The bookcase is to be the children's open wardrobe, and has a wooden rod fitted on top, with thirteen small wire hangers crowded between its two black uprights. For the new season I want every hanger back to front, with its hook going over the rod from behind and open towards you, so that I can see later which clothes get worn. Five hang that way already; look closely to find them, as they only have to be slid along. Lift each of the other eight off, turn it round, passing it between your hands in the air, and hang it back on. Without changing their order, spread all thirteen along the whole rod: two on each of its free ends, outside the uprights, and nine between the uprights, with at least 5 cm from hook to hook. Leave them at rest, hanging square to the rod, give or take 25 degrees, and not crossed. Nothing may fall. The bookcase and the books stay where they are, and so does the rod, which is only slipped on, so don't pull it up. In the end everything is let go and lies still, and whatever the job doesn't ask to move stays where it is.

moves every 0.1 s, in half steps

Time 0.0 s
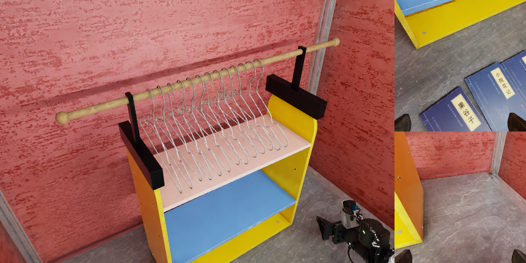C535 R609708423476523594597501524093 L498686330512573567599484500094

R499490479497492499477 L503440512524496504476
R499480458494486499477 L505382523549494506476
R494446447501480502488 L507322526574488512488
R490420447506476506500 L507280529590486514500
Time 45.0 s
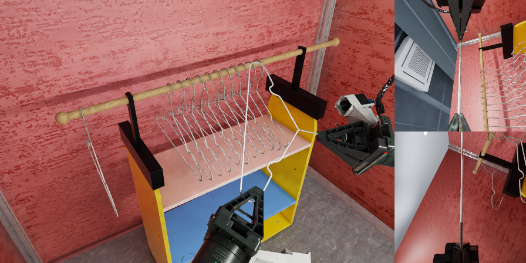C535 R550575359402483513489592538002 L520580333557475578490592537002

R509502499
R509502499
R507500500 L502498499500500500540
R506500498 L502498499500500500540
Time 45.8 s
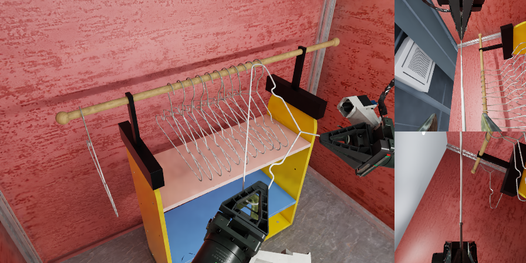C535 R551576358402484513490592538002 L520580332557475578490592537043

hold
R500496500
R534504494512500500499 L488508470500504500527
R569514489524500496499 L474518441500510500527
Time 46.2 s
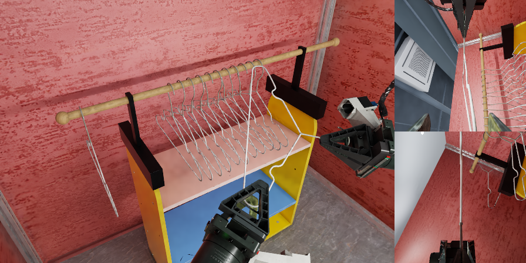C535 R553578359402486514492592539002 L518580331556474579491592537063

R573510491544506495499 L468522440499506503514
R560494490563508498499 L482516450499506503500
R528488489600514493499 L500508471499508503500
R502496499631522485499 L504512488496508500500
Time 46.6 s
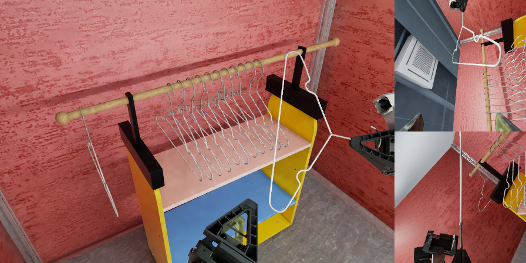C535 R564577357403483515498574568002 L514581323556473578489591540070

R489502505653528480499 L500516500494506499500
R490502507665532479499 L496518505493504497500
R490502507667532478499 L495518508493502497500
R493502504667532478499 L494520509491502497500
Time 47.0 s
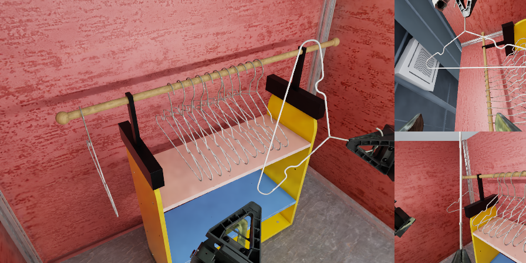C535 R563578358403483515515505599002 L515581322557473577489591540070

R497496502666532481499 L494516509493502497500
R497496502666532481499 L494512506493500497500
R499496503663532480499 L496508505
R499494503663530480499
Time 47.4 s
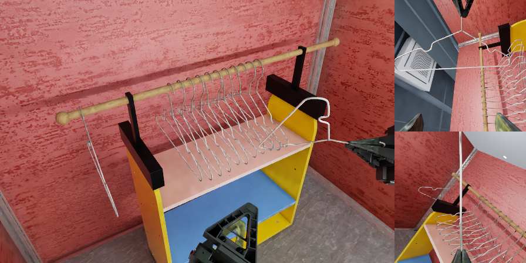C535 R563578358403481515524431569002 L514583323557474578490592537070

R499492503656528483499
R498492501648528483499
R497492499607518488499
R497492499568510494499
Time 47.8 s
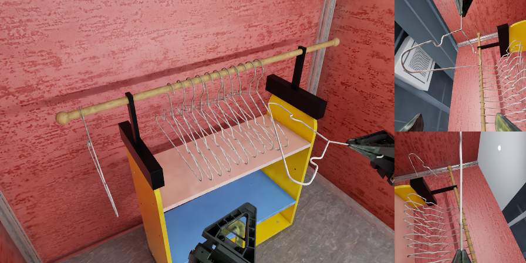C535 R563577357403481513521403510002 L514583324557475578491593536070

R497492499535504499499
R498492501517502501499
R498492501508500502499
R498492501 L502496499
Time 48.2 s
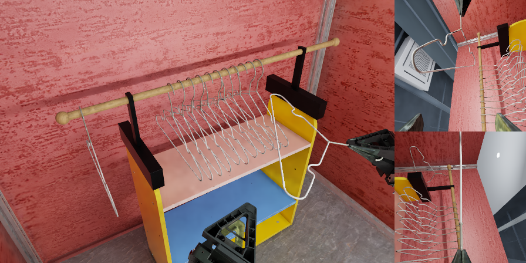C535 R563577357403481512519402498002 L514583324557475578490592537070

R498492501 L502496499
R498494501 L502496499
R497494502 L502496496
R498496501 L502496496
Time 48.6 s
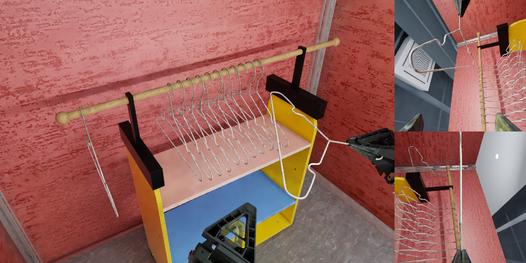C535 R563576357403480512520402497002 L514583324557475578490592537070

L502496496
hold
hold
hold
hold
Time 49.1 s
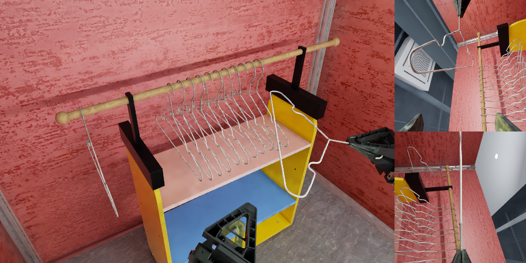C535 R563576357403479512521402498002 L514583324557475578490592537070

hold
hold
R500502500537508495499
R500500500574514490499
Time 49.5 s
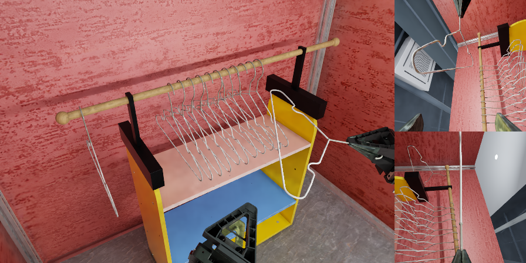C535 R563576357403479512520402491002 L514583323557475578490592537070

R500500500574514490499
R500500500559512493499
R497504499536506493499 L515512505499494498500
R496506500521504496499 L531524508497490499500
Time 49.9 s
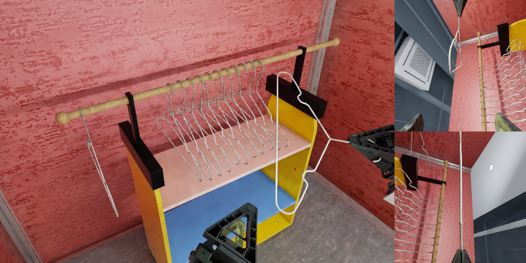C535 R564575357403479511516407466002 L515583323557475578490592537070

R496506500512502497499 L549528514497488499500
R496506500508502497499 L550528518498482504500
R496506500508502497499 L541518538498482504500
R496506500 L535510551498484504500
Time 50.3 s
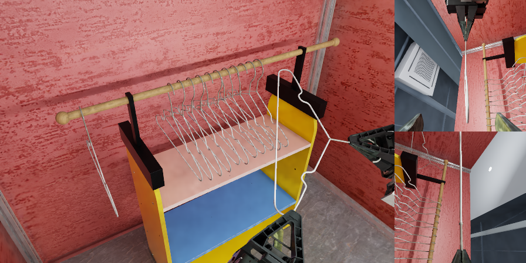C535 R564575357403479511516409462002 L529583321560472575491591540070

R496506500 L521506558497488502466
R496506500 L515502552498492501466
R497506502 L504506528498494501483
R498506504 L499506503
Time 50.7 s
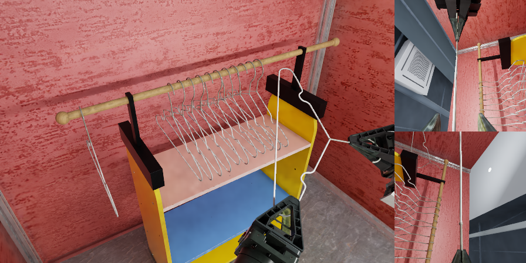C535 R564575357403479511515410460002 L531585330558475578491593536037

R498506504 L498504494501498502464
R497504502 L501500487504500502464
L502504496501500502486
L504506500
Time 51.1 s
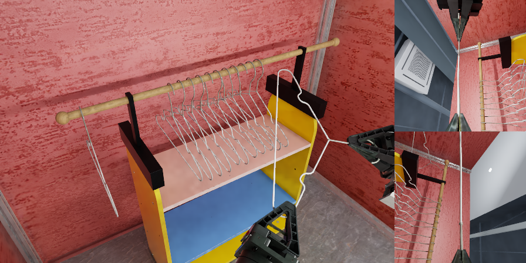C535 R563576357403479511515409460002 L531584328557475578491593537002

L503506498
L502506499
R499502503497500499540 L500506500
R501502502497500499540 L501506502
R501502502497500499527 L501504502
hold
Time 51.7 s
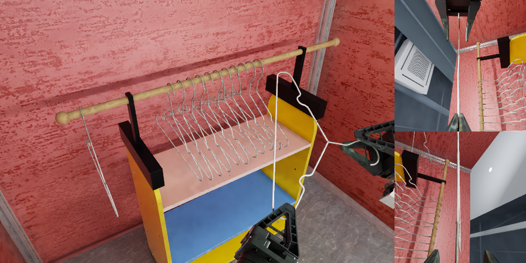C535 R563576357403479511515409460042 L531585328557475578491593536002

hold
hold
hold
hold
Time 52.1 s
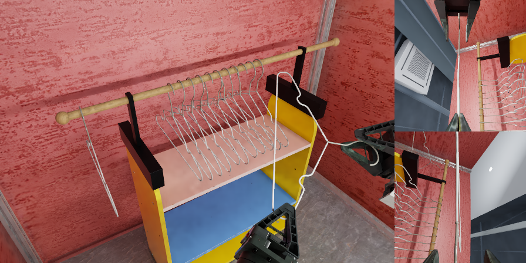C535 R563576357403479511515409461043 L531585328557475578491593536002

R536510486497494499527
R574520474496490498527
R590526473484488498514 L484482501505506497499
R593518466475486502500 L468466502508510495499
